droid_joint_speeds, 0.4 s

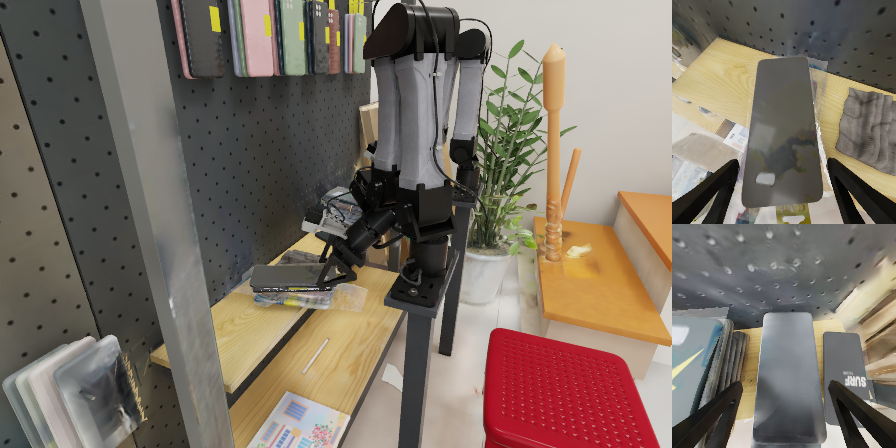R joints -3 90 6 43 3 3, 282 -268 100, 74 -9 -67, -13 -99 -1, 91. L joints -38 98 5 28 -39 -54, 215 224 65, 64 30 -70, 41 -91 -1, 92. Camera -101 809 448, 40 -83 -39, -90 -43 -1

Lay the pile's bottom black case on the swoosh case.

[0.00, 0.00, 0.00, 0.00, 0.00, 0.00, 0.00, -0.02, -0.21, 0.00, -0.21, 0.00, 0.03, 0.00]
